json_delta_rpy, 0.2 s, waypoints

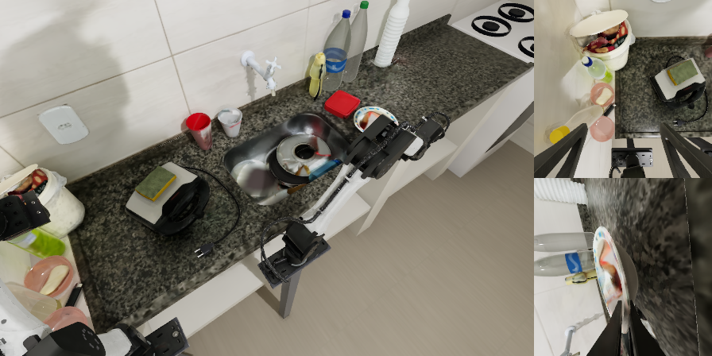R 176 -757 185, 81 -31 -50, -47 18 -86, 8. L 275 271 450, 50 -1 -86, 0 -100 1, 94. Camera -211 -8 967, 49 -30 -82, -55 -84 -1

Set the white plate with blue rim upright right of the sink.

{"right": {"position": {"x": -6.2, "y": -7.8, "z": -14.8}, "rotation": {"roll": -2.1, "pitch": 1.8, "yaw": -2.5}, "grip": 0.00}, "left": {"position": {"x": -0.2, "y": -0.1, "z": 0.3}, "rotation": {"roll": -0.1, "pitch": 0.1, "yaw": 0.0}}}
